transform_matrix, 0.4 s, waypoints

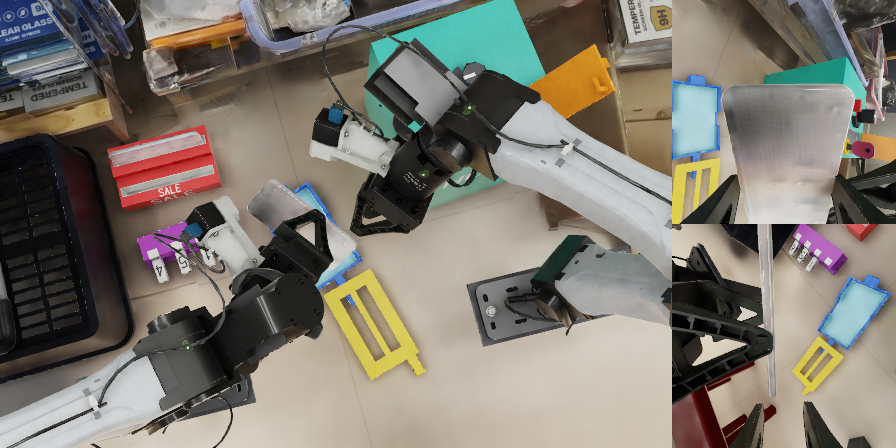R 134 -31 301, -23 58 -78, 65 -51 -56, 30. L 136 43 276, 62 -48 -62, 26 -61 74, 66. Camera -8 36 1157, 16 -4 -99, -23 -97 0
right matrix: 0.724 0.651 -0.228 0.134 0.639 -0.509 0.577 -0.031 0.259 -0.563 -0.784 0.301; gripper: 0.030
left matrix: 0.736 0.263 0.624 0.136 0.626 -0.614 -0.481 0.043 0.256 0.744 -0.617 0.276; gripper: 0.066

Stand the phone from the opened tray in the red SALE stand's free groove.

right matrix: 0.727 0.632 -0.267 0.130 0.638 -0.480 0.602 -0.020 0.253 -0.608 -0.753 0.302
left matrix: 0.739 0.262 0.620 0.136 0.622 -0.619 -0.479 0.043 0.258 0.740 -0.621 0.276; gripper: 0.024
